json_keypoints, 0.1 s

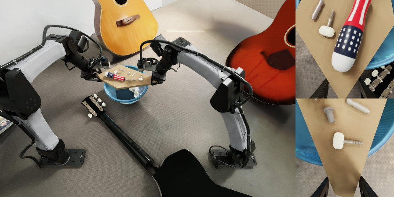R 366 -27 133, 5 37 -93, 99 -13 0, 48. L 377 254 145, 7 -41 -91, -100 -7 -4, 46. Camera -83 3 731, 49 0 -87, 0 -100 0
{"right": {"points": [360.5, -71.6, 243.7, 332.8, -22.3, 132.6, 400.0, -31.0, 132.6]}, "left": {"points": [369.5, 303.1, 254.7, 344.5, 251.7, 144.1, 410.3, 256.4, 146.7]}}

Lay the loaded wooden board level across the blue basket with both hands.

{"right": {"points": [349.3, -55.9, 234.3, 319.7, -5.7, 124.9, 381.7, -10.4, 123.7]}, "left": {"points": [367.3, 295.3, 227.9, 332.6, 242.3, 121.4, 394.3, 244.9, 117.9]}}
